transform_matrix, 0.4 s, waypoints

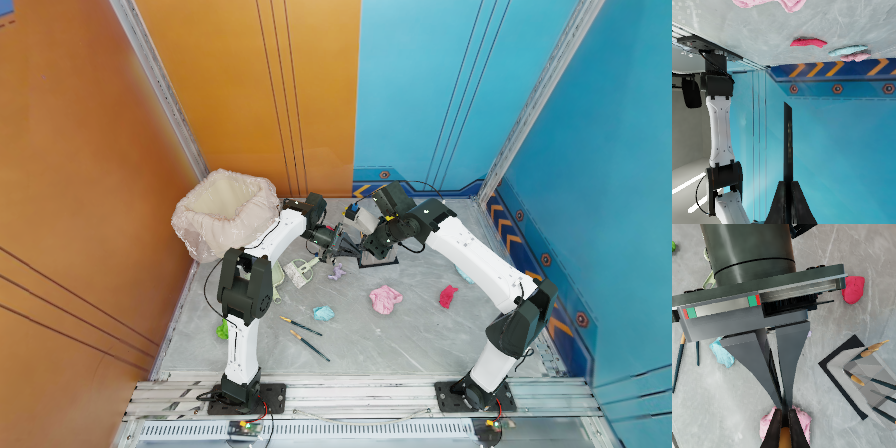R 322 -12 248, 27 48 -83, 87 -50 -1, 6. L 327 2 206, -30 -89 -35, 95 -31 -2, 6. Camera -121 64 867, 65 0 -76, -1 -100 -1
right matrix: 0.420 0.866 0.271 0.322 0.720 -0.500 0.482 -0.012 0.553 -0.007 -0.833 0.248; gripper: 0.006
left matrix: 0.095 0.949 -0.299 0.327 0.339 -0.314 -0.887 0.002 -0.936 -0.018 -0.352 0.206; gripper: 0.006

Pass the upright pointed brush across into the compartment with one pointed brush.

right matrix: 0.421 0.866 0.271 0.325 0.720 -0.500 0.482 -0.010 0.553 -0.008 -0.833 0.244; gripper: 0.000
left matrix: 0.097 0.951 -0.295 0.328 0.339 -0.310 -0.888 0.003 -0.936 -0.014 -0.353 0.205; gripper: 0.024
